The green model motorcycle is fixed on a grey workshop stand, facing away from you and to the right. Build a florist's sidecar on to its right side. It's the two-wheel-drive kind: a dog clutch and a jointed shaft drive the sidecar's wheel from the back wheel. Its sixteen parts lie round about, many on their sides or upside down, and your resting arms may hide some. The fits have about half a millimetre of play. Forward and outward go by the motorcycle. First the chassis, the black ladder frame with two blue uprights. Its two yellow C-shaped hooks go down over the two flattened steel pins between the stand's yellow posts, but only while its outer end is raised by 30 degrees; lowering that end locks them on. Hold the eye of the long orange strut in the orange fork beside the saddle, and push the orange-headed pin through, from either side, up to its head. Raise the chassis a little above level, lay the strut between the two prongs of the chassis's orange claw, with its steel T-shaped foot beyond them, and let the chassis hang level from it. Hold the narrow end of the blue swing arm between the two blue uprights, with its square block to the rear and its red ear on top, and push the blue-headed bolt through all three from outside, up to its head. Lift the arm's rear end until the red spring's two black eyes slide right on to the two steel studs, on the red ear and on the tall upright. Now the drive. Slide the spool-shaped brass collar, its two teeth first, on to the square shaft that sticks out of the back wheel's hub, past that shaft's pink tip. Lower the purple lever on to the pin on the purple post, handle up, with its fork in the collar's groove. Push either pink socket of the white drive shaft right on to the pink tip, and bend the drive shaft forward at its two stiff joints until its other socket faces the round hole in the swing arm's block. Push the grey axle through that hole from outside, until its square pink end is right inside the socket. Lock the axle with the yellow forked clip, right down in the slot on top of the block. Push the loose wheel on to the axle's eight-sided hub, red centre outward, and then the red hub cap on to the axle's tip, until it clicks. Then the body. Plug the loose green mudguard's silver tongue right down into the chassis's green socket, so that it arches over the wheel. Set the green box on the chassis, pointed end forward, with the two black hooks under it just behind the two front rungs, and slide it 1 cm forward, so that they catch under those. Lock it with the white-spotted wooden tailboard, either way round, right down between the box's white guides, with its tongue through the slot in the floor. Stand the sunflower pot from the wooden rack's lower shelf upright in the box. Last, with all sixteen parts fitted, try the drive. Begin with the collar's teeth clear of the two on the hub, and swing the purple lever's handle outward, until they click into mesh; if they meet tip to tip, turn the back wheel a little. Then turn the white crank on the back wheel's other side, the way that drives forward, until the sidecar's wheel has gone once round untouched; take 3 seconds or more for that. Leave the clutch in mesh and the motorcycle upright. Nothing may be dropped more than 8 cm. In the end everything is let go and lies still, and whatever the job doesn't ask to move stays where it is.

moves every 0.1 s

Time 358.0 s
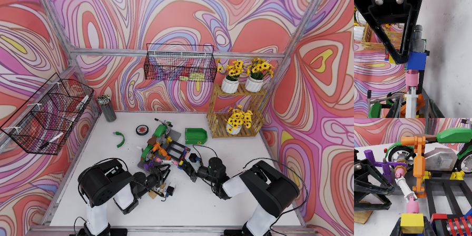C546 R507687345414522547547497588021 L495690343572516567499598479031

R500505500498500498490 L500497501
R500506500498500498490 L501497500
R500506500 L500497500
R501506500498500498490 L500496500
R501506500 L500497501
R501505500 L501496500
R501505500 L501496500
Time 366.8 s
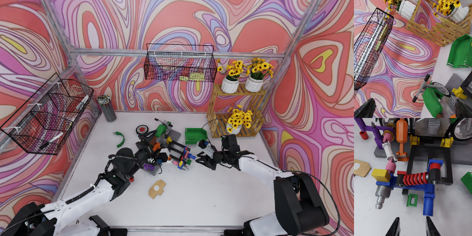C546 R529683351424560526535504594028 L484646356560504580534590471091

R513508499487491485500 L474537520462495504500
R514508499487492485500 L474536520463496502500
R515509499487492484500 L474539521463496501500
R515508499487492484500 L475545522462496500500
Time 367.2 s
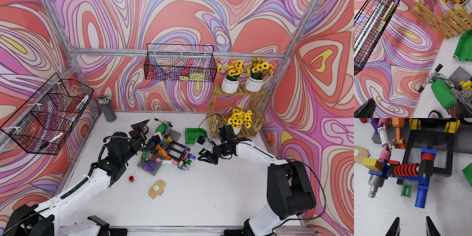C546 R532685354431571514529509595028 L475641367554512583541582461091

R515508500487493484500 L476548520462496499500
R517511502488494485500 L475548520463496498500
R518514505488494487500 L475548520463496497500
R518515507489494488500 L476548518464496496500
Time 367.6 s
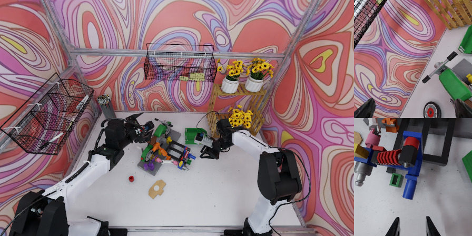C546 R536688359440580504525514596028 L467643379549522584549573452091

R513511502491496491500 L476551517464495495500
R508505495494497494500 L476554516464495494500
R504500491495498497500 L477554515464495494500
R502498493496498498500 L477557514464494493500
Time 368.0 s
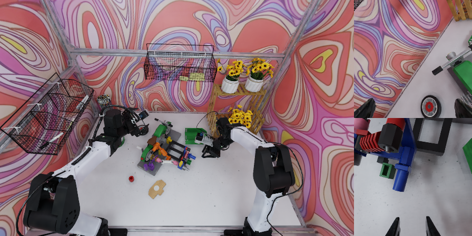C546 R538690360444583500524516596028 L459647391545531584557562446091

R501497495497499499500 L478558513464494492500
R500497496 L480559510465494491500
R501498497 L480563509464494491500
R500500497 L481566507464494490500
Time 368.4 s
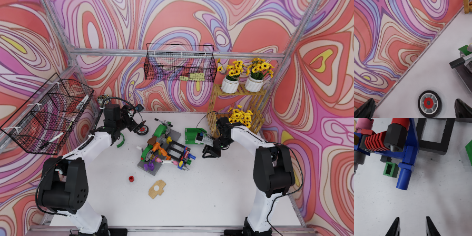C546 R539690359445583498524518596028 L452655402542539582566549443091

L483565505465494490500
L484568501465493490500
L486570499465493490500
L488569497465493490500
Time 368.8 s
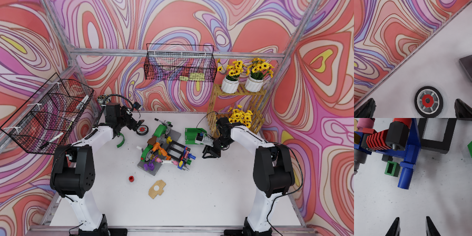C546 R539690359445583497523518595028 L447666410539547579574535442091

L490572494465493489500
L491574491465492489500
L493573487465493489500
L495561482469495491500
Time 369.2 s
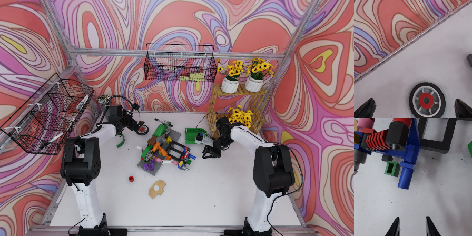C546 R539690359445583497523518595028 L445679416538555574580520444091

L497555479472496493500
L498550477474497494500
L499550478475498495500
L499550478476498495500
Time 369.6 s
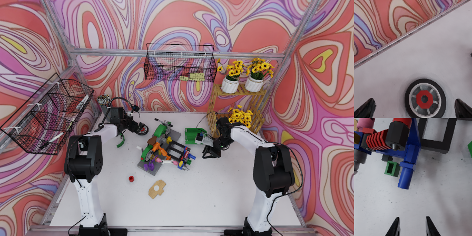C546 R539690359445583497523518595028 L444686417538558572583513445091

L499547477477498496500
L499542478478499496500
L499540478479499497500
L499540478479499497500
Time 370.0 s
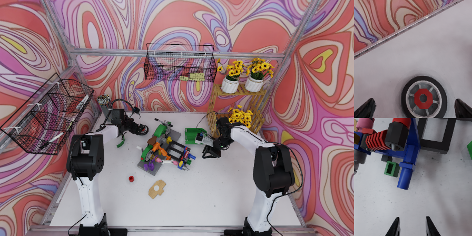C546 R539690359445583498523518596028 L444690417538560570584510446091

L499539478480499497500
L499538478480499497500
L499536478480500497500
L499534477480500497500
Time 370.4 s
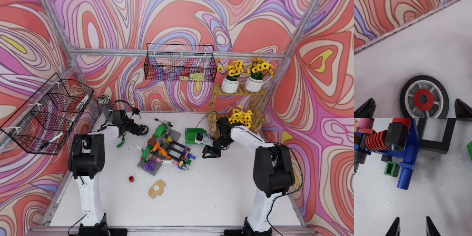C546 R539690359445583498523518596028 L444693417538561570584509447091

L499532476481500498500
L499530476481500498500
L499530476481500498500
L499530475481500498500
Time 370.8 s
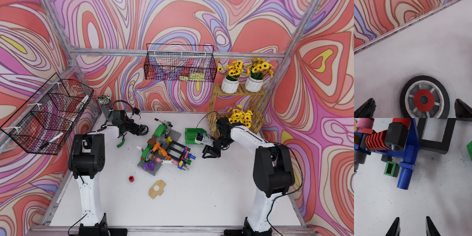C546 R539690359445583498523518596028 L444693417538561570584508447091

L499530475481500498500
L499529475481500498500
L500527476482500499500
L501524478484501499500
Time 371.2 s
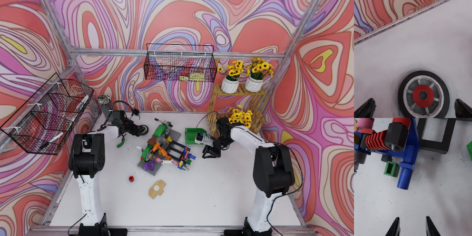C546 R539690359445583498523518596028 L443696416539564567585504447091

L502520479486501500500
L501517482488500500500
L500514485491500500500
L500510489493500500500
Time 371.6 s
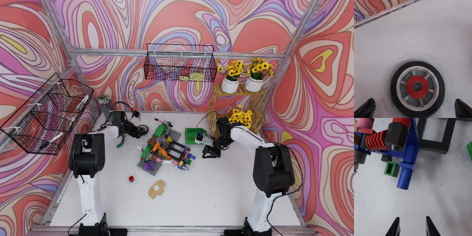C546 R539690359445583498523518596028 L444699413539569561584500446091

L500507492495500500500
L500505495497500500500
L500502497
hold
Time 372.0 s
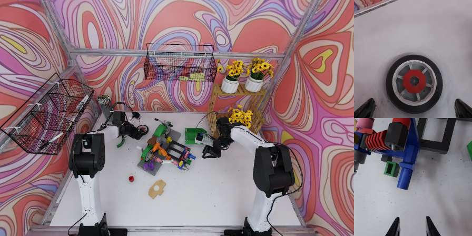C546 R539690359445583498523518596028 L444700411539571559584498446091

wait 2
L503505505
L505509510
L505509511
L507508513
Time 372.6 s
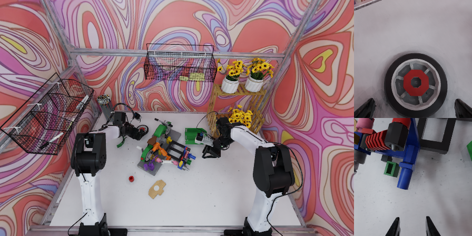C546 R539690359445583498523518596028 L444704412539572557584497447091

L507504513
L507501514503500501500
L508501514503500501500
L507500511503500501500
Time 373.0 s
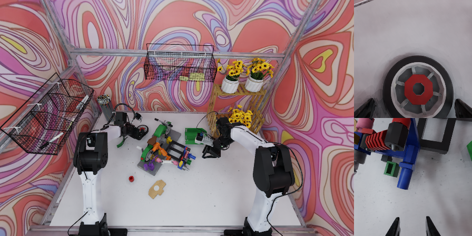C546 R539690359445583498523518596028 L444706414539572557584496446091

L507501510503500501500
L507502510503500501500
L508503512503500501500
L507501511503500501500
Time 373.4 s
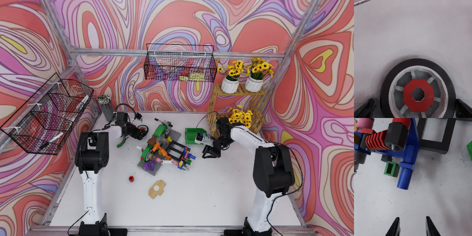C546 R539690359445583498523518596028 L445707415540572557584497446091

L506500509
L505500506
L504500506
L504500506
L504500506
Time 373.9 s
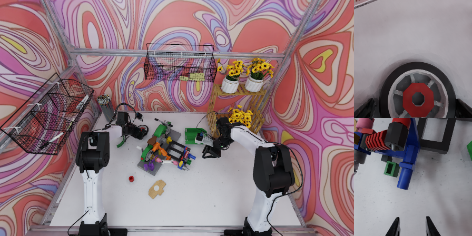C546 R539690359445583498523518596028 L446707416540571558584497446091

L504500505
L503500503
hold
hold
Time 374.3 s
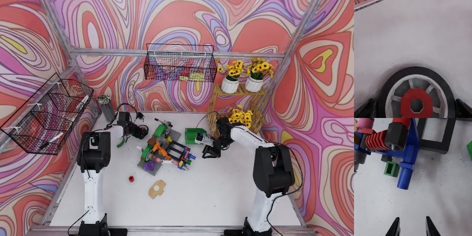C546 R539690359445583498523518596028 L447707417539571558584498446091

hold
L499500500500500500460
L499500500500500500460
L499500500500500500460
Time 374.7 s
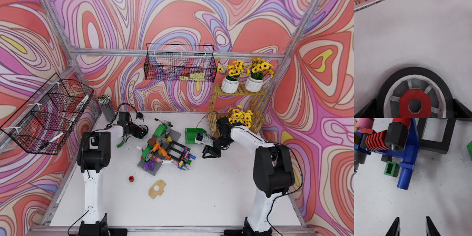C546 R539690359445583498523518596028 L447707417539571559584498446084

L499500500500500500460
L499500500500500500460
hold
L499492497499500500490
L500484495497500500490
L500472497499500500490
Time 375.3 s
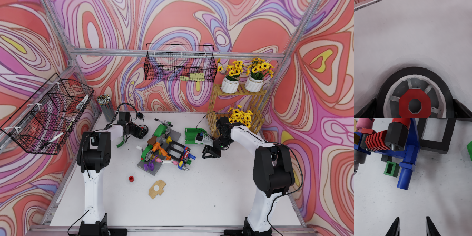C546 R539690359445583498523518596028 L447707417539572558584498446084

L500461500501500500490
L499463501
L499465501504500500490
L500468500504500500490
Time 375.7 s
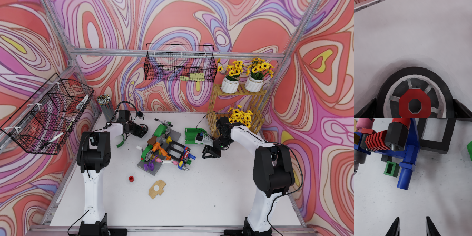C546 R539690359445583498523518596028 L447705417539574556584496446084

L500469500504500500490
L500469501505500500490
L500468502505500500490
L500471503505500500490
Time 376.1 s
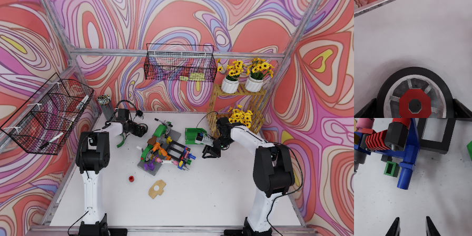C546 R539690359445583498523518596028 L447701416538573557584497447084

L500479502504500500490
L500492501
L500502499
L500506499
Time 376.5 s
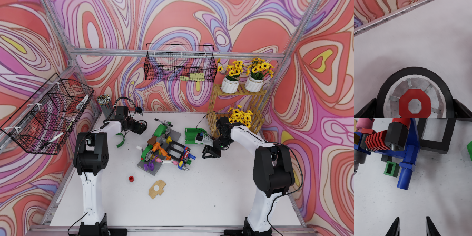C546 R539690359445583498523518596028 L447696417539571559584499446084

L500506499
L500506499
L500506499
L500506499
L500506499
L500506499
L500506499
L500505499
L498493494
L497482489
L500463475
L504443464
L512430454502501501490
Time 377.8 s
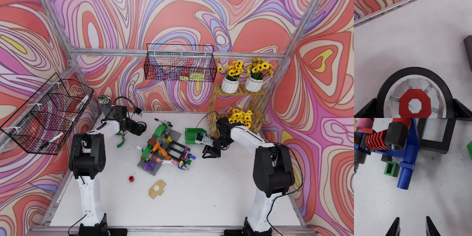C546 R539690359445583498523518595028 L447689410538573557585497447084

L517428451503501502490
L523447451498503507490
L524468453493504512490
L518485460490503514490
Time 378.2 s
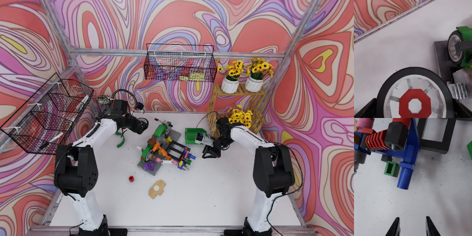C546 R539690359445583498523518595028 L454671397536574556582503443084

L514489461490503517490
L513482461493503519490
L511476465497504518490
L513473464499505519490
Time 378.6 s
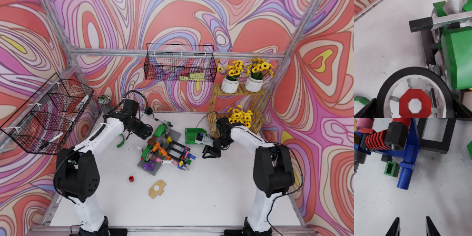C546 R539690359445583498523518595028 L461670386525584548578511439084

L513474464500506521490
L510479468499505519490
L512481467500505520490
L512482466501505521490
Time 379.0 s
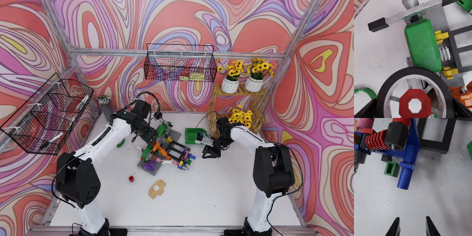C546 R539690359445583498523518595028 L468666376514588545570523433084

L507483471501504519490
L511482469503505519490
L510481469504505520490
L505483474504504518490
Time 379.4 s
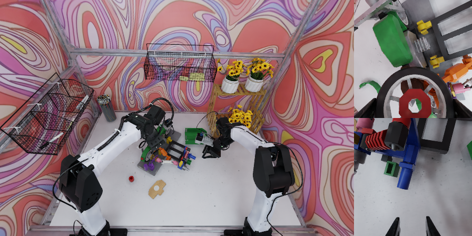C546 R539690359445583498523518595028 L475664367502590544558535427084

L509483472505505519490
L510484472507505520490
L505486478506502517490
L509488476507504518490
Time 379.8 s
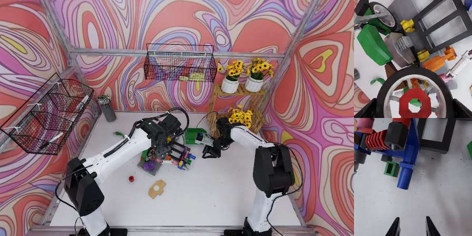C546 R539690359445583498523518595028 L483662358492587549543547423084

L510489476509504519490
L505492482508502517490
L510496480508504518490
L512499480509505521490
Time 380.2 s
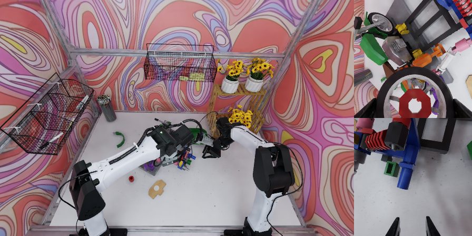C546 R539690359445583498523518595028 L489661350485582556530557424084

L506499487508503517490
L511500483510505518490
L513499482512506519490
L517502480515507522490
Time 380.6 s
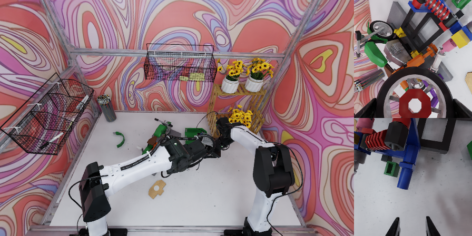C546 R539690359445583498523518595028 L496662343479574564513567427084

L523506477516510524490
L523506481518510523490
L521504485520510521490
L521504488521511520490
